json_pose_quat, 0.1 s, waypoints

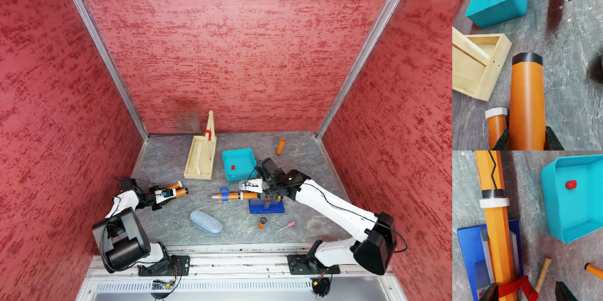R 270 -96 175, 45 20 -87, 89 -3 45, 50. L 272 305 97, 46 -66 -59, -88 -25 -41, 28. Camera -116 51 888, 64 0 -77, -1 -100 0
{"right": {"position": [0.270, -0.096, 0.175], "rotation": [0.093, 0.678, 0.690, 0.235], "gripper": 0.050}, "left": {"position": [0.272, 0.305, 0.097], "rotation": [0.095, 0.654, -0.606, 0.443], "gripper": 0.028}}

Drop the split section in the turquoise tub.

{"right": {"position": [0.270, -0.059, 0.160], "rotation": [0.127, 0.673, 0.678, 0.266]}, "left": {"position": [0.273, 0.305, 0.097], "rotation": [0.096, 0.654, -0.606, 0.442], "gripper": 0.000}}
